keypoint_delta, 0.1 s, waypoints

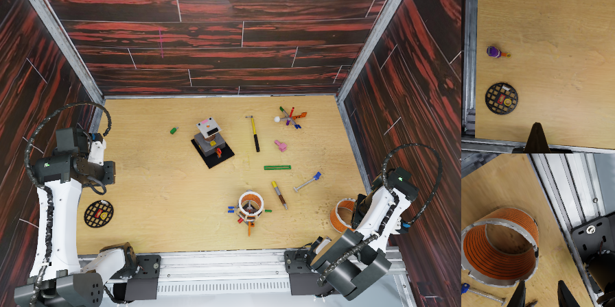R 411 806 219, 4 100 -8, -41 -6 -91, 30. L -361 707 328, -4 93 37, 99 0 11, 0. Camera 936, 1 86 50, 100 -1 0

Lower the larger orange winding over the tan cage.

R499502499495499507495501507 L501500500500499501500499502
